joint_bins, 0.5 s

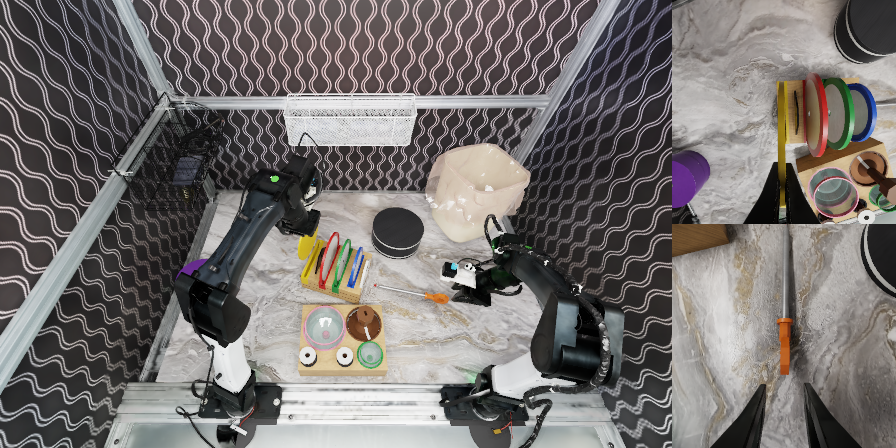R joints -11 87 55 -57 -29 -88, 263 -278 76, 12 47 -88, 97 -25 0, 32. L joints -23 104 115 -82 0 -3, 360 149 244, 30 -10 -95, -34 -94 0, 5. Camera -130 56 870, 63 1 -77, 1 -100 -1

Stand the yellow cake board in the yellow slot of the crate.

128 128 128 128 128 128 93 128 129 130 127 127 127 0
